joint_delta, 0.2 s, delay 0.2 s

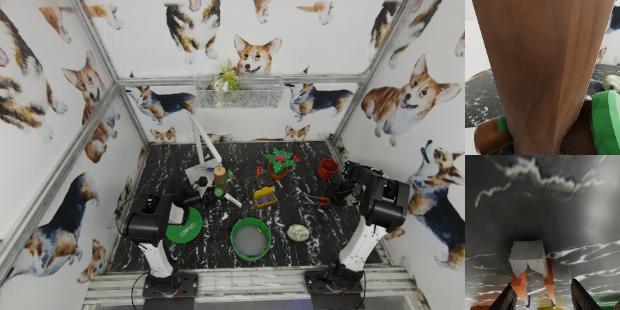R joints -23 114 75 -56 -18 76, 327 -383 20, 4 33 -94, -99 15 1, 53. L joints -6 104 29 65 63 8, 336 119 134, 36 -93 -7, -93 -36 0, 50. Camera -129 70 893, 66 -1 -75, -2 -100 -1

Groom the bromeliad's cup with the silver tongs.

R508504492525501503501 L500500500500500500489
